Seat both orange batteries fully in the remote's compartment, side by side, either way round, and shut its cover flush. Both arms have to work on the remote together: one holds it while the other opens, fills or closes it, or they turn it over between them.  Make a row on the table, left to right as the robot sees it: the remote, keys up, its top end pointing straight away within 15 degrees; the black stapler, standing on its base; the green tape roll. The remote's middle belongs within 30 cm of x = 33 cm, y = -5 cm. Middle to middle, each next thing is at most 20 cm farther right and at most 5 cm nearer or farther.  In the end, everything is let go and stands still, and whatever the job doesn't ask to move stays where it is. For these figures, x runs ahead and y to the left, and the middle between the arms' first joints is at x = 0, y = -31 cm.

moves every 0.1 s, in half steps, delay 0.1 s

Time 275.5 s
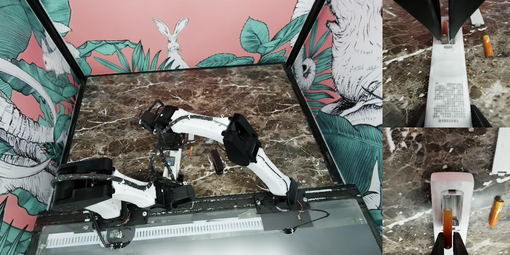C559 R477704350502600509600498493009 L478712328506559580600501492048

R500518502
R502522500502500498492
R506524499
R504520498500496498492
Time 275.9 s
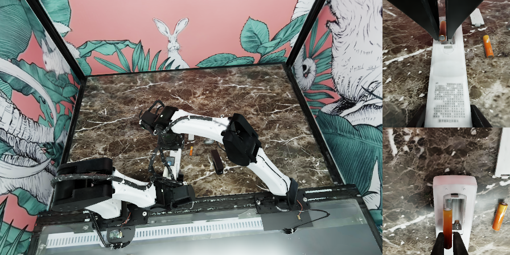C559 R477705351502599510600499492009 L478712328506559580600501492048

R502514498
R502508498
R502506498
hold
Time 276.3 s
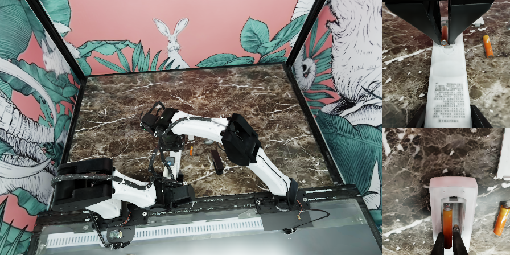C559 R477707351502599511600499492009 L478712328506559580600501492048

hold
hold
hold
hold
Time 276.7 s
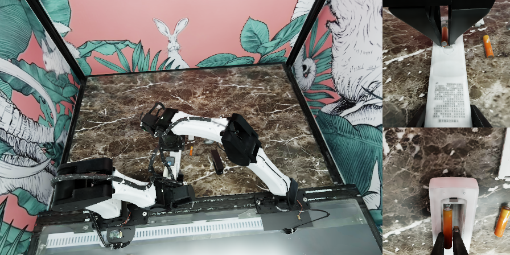C559 R477708351502599511600499493009 L478712328506559580600500492048

R500500500500500500506
R502498502
R501500508500500498500
R501500512
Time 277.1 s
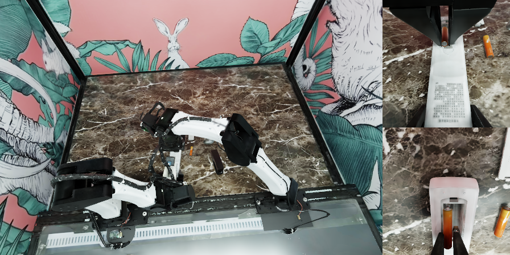C559 R477708351502599511600499493009 L478712328506559580600500492048

R502500518502498498500
R500498522
R498500526504498500500
R499500532
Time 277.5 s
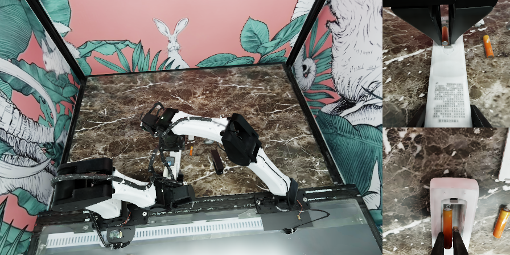C559 R477708351502599511600498496009 L478712328506559580600500492048

R499502534506498501500
R501504536506500501500
R499508534508502501500
R499508532508502501500
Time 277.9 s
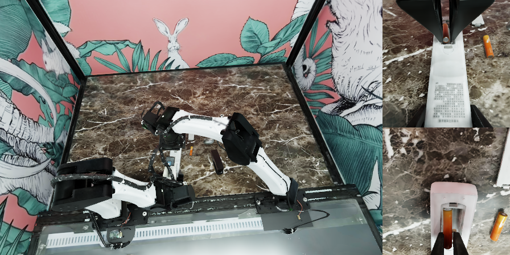C559 R478707353502599511600498498009 L478712328506559580600500492048

R497510530508502499500
R497512530510504499500
R497512530510504499500
R497510530510504501500
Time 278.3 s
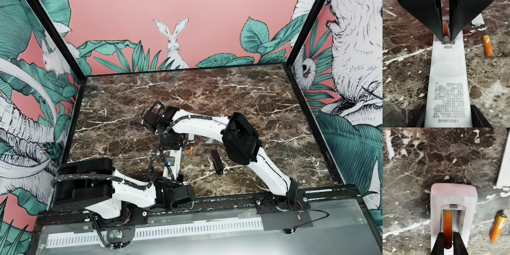C559 R478707353502599511600498499009 L478712328506559580600500492048

R497510530510504499500
R497512530508504499500
R497510530510504501500
R497510530508504501500
R497510530508504499500
R498510528508504501500
R498510528508504501514
R500510526508504499505
R500510522506504499500
R503512488494500498500
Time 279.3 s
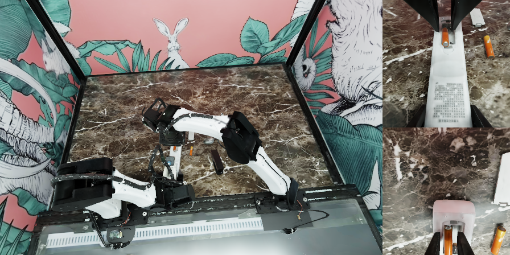C559 R477707360501598519600500496016 L478712328506559580600500492048

R503512468490496497500
R501512462486496495500
R503512462486496495500
R503508462486496495500
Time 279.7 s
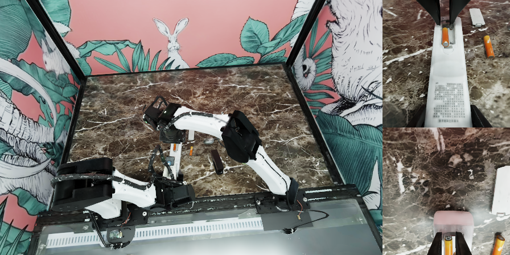C559 R477707362501598521600501495014 L478712328506559580600500492048

R503502468488496497500
R504492472486500497500
R506482474484502499500
R504474472482504498500
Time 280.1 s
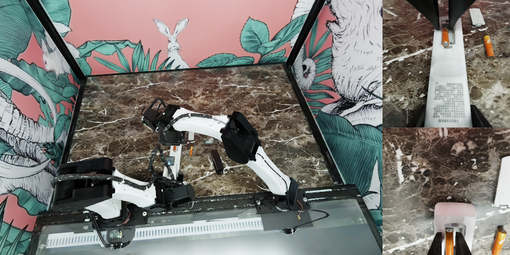C559 R477707358502598517600499496014 L478712328506559580600500492048

R500466474482506502500
R498468478484508503500
R502476478484508503500
R503486482488506501500
